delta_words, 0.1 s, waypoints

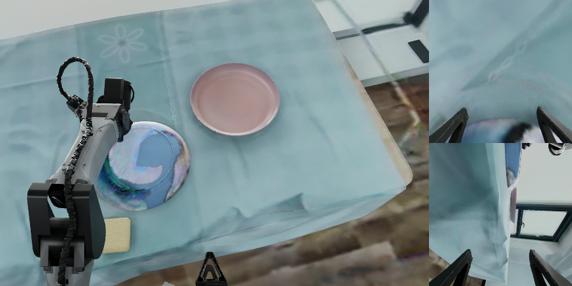R -11 798 134, -4 17 98, 3 -98 17, 75. L -302 792 460, -48 82 31, 55 1 84, 88. Camera 809, 0 88 48, 100 0 0

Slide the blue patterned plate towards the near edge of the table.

R right 6 up 9 away 1 tipaway 2 ccw 1 tipright 2 close 1 L right 66 down 2 near 46 tipnear 6 cw 1 tipright 7 open 1
